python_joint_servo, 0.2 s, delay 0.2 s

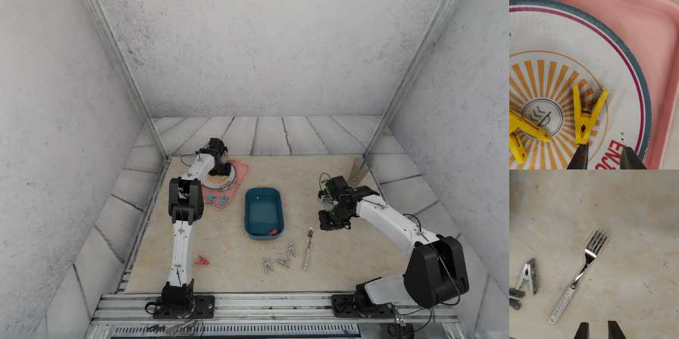R joints 17 81 59 -60 -8 6, 245 -204 120, 11 18 -98, 19 -97 -16, 16. L joints -7 141 124 -49 7 1, 563 210 65, 38 -17 -91, -19 -98 11, 22. Camera -139 59 879, 67 0 -74, 0 -100 -1
right.servo_j([0.299, 1.418, 1.037, -1.045, -0.138, 0.113])
right.gripper.move(0.016)
left.servo_j([-0.130, 2.466, 2.162, -0.864, 0.119, 0.011])
left.gripper.move(0.022)

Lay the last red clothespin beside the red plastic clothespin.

right.gripper.move(0.015)
left.servo_j([-0.224, 2.247, 1.946, -0.902, 0.167, 0.165])
